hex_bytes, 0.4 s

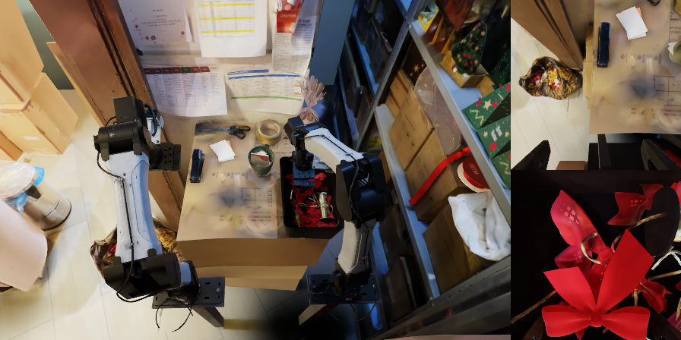R 163 840 530, 9 99 7, 0 7 -100, 89. L -246 620 437, -1 90 43, 100 0 3, 79. Camera 921, 0 83 55, 100 0 0

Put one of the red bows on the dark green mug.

802805806800800800101800800800800800800296
